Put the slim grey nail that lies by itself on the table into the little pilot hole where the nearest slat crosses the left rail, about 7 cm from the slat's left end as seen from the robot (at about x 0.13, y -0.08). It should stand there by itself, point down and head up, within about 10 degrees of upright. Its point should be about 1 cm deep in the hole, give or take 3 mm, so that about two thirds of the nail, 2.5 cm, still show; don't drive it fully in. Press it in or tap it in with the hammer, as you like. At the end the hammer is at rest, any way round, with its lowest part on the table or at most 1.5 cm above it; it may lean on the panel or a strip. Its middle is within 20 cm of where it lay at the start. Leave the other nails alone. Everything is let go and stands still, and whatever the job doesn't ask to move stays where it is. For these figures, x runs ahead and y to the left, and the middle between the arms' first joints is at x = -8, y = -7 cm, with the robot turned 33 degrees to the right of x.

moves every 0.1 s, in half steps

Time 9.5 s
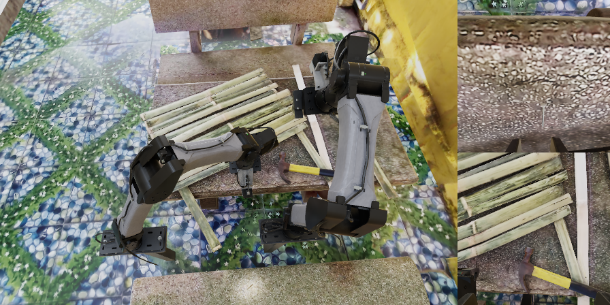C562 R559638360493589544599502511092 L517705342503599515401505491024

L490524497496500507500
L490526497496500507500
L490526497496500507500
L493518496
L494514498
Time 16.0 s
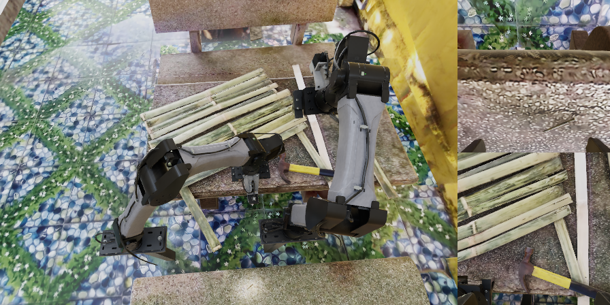C562 R559638360493589544599502511092 L522707336505599509400506492079

L498526490494498510500
L498524490494498510500
L497522492494498510500
L495520490494498510500
L495520490494498510500
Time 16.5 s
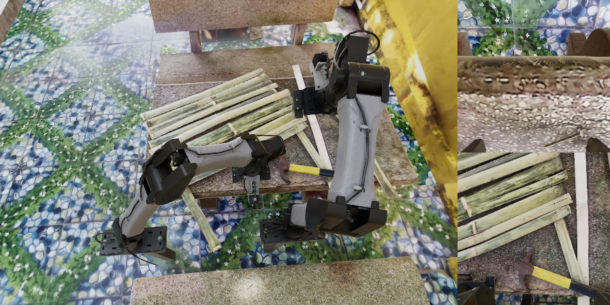C562 R559638360493589544599502511092 L522710336503600508400504492079

L494518489494498510500
L492518488494498510500
L490516487494498510500
L492512488495498509500
L492512488495498509500
L492514488495498509500
L492514488495498509500
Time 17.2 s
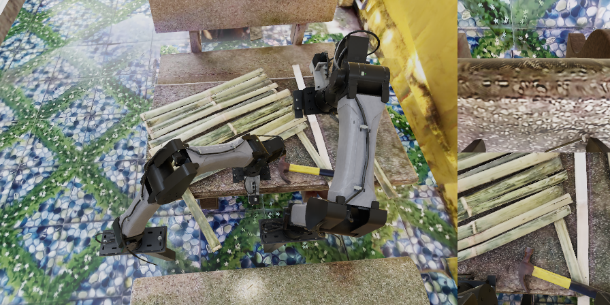C562 R559638360493589544599502511092 L522711336502600508400503491079

L492514488495498509500
L491512489495500509500
L491512489495500506500
L491512489495500506500
L491512489496500505500
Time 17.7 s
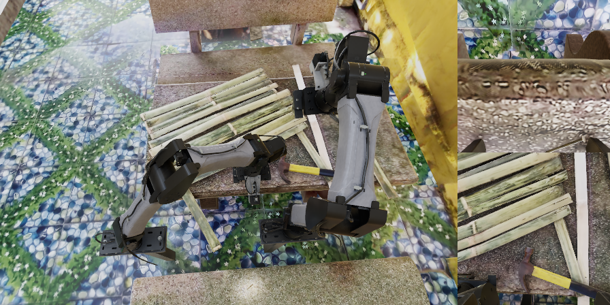C562 R559638360493589544599502511092 L522711336501600507400501491079

L491510489496500505500
L492510491496500505500
L492510491
L492510491
L492510493
L492510493
L492510493
L492510493
L492510493
L492510493
L492510493
L492510493
L492508493497500503481
L492506493497500503481
L500504494497500500471
